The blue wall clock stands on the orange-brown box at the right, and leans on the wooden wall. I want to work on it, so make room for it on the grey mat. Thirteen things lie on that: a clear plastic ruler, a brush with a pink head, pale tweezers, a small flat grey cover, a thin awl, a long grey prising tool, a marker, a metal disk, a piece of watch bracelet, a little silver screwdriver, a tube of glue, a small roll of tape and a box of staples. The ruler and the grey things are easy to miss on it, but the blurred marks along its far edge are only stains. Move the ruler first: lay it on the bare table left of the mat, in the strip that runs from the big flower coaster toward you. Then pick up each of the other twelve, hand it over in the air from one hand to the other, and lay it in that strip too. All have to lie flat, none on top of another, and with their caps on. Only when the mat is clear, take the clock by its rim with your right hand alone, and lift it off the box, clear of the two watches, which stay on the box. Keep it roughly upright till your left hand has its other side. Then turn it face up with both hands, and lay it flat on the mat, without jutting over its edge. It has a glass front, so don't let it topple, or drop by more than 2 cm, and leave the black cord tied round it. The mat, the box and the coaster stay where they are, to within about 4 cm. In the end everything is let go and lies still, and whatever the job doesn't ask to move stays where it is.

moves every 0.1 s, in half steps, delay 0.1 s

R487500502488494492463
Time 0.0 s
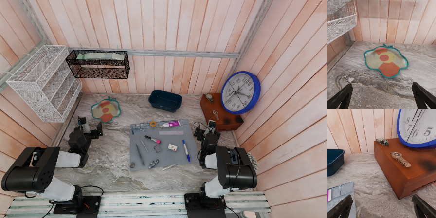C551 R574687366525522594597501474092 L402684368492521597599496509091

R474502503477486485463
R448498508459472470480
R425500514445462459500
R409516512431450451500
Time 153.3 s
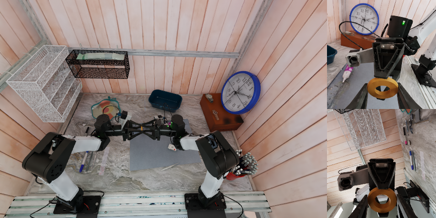C551 R477666348400504509502596471052 L479666348599504513513472405043

R501500498500498500511
L499494498
R501502502 L499492498
R503502505 L501492498505502497500
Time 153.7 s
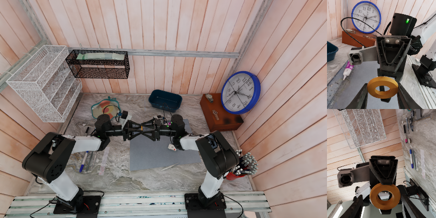C551 R477666347400504508502596471058 L479667349599505513514470406043

R516502502 L481492495
R529502502 L459492492
R557506498512508489500 L424498491495490505500
R583510495523516477500 L395504489482478512500
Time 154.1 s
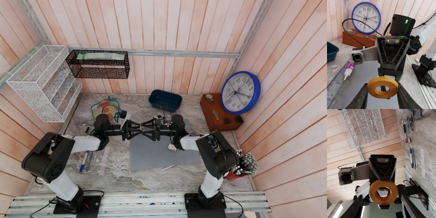C551 R481665348401506510503597474058 L472665350598505518518471406043

R597518488537518459500 L385516488466464524500
R598534486543516444500 L384532492452456530500
R596564486544510425500 L385562494437450538500
R597586488542506412500 L384586500425446543500
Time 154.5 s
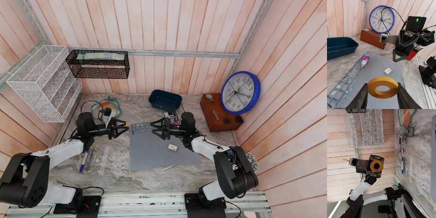C551 R494662347404519520519598498058 L455662350592517536540465415043

R598598486541494399500 L382594504419442550500
R600606477540484391500 L381594501418442555500
R600612470534470387500 L381598495416442561500
R602614465531460386500 L380602491415444565500
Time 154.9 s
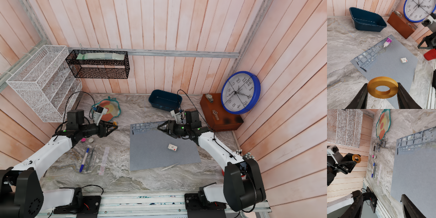C551 R505671348420554527560577523058 L438669355570551550571456446043

R599618466524448388500 L382618489411448570500
R595624467517438390500 L381626487409450572500
R584628468507430394500 L387630480408456576500
R573622465502422399500 L395626476408462576500
